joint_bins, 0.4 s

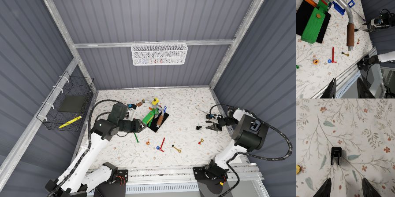R joints -32 106 66 -58 -39 -109, 302 -372 55, 25 59 -77, 95 -30 7, 49. L joints -28 61 69 -57 30 -27, 197 102 275, 26 -71 -66, -31 -70 64, 34. Camera -118 74 898, 64 -1 -77, -3 -100 -1

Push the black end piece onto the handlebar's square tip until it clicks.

129 128 123 133 127 130 133 128 128 128 128 128 128 94
